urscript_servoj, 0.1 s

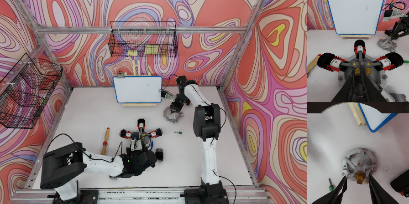R joints 8 135 119 -65 -15 -53, 485 -189 75, 11 27 -96, 89 -45 -2, 47. L joints -71 101 45 5 -63 -50, 256 19 101, 94 1 -35, 2 -100 3, 16. Camera -124 -58 881, 64 0 -77, -1 -100 0
servoj([0.1439, 2.3526, 2.0754, -1.1365, -0.2544, -0.9320]) # right
rq_move(118) # right
servoj([-1.2439, 1.7579, 0.7828, 0.0912, -1.0929, -0.8643]) # left
rq_move(210) # left

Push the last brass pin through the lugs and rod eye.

servoj([0.1480, 2.3502, 2.0464, -1.0855, -0.2507, -0.9376]) # right
rq_move(116) # right
servoj([-1.2780, 1.7085, 0.8232, -0.0454, -1.1449, -0.9253]) # left
